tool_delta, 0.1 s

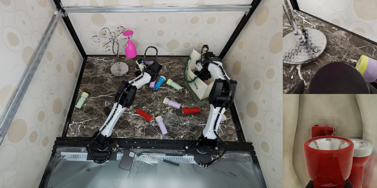R 399 918 635, -1 98 19, 99 -1 12, 35. L -42 927 739, -59 40 70, 77 2 64, 77. Camera 985, -1 87 49, 100 2 0

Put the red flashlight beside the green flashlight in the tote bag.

R490495512501496501518 L495505499498498502501
